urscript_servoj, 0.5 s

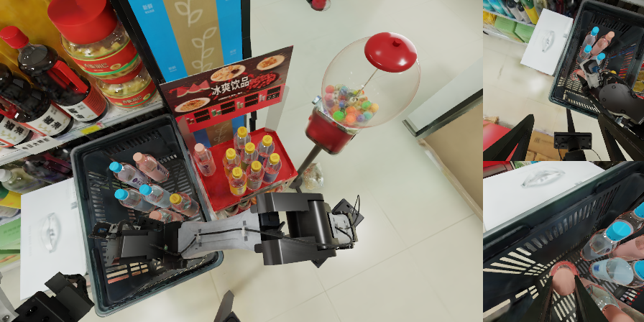R joints 54 124 85 -6 13 13, 362 204 196, 59 43 -68, 58 -81 0, 28. L joints 13 78 97 -83 5 11, 276 280 424, 44 2 -90, 3 -100 0, 92. Camera 140 3 830, 28 -24 -93, -66 -75 0
servoj([0.9404, 2.1559, 1.4766, -0.0991, 0.2315, 0.2241]) # right
rq_move(177) # right
servoj([0.2348, 1.3543, 1.6882, -1.4559, 0.0898, 0.1844]) # left
rq_move(0) # left

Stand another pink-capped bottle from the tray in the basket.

servoj([0.9531, 2.1629, 1.4350, -0.0554, 0.2528, 0.2432]) # right
rq_move(221) # right
